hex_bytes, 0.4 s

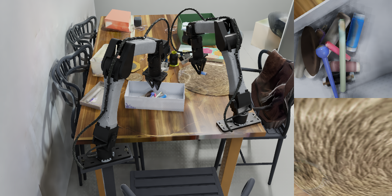R 278 796 1307, 18 97 -15, 60 1 80, 16. L 34 769 1126, 4 99 16, 83 6 -56, 25. Camera 873, 0 60 80, 100 1 0

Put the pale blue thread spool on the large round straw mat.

7F58078057F77F3809E028058107FE7FC8057FBBD3
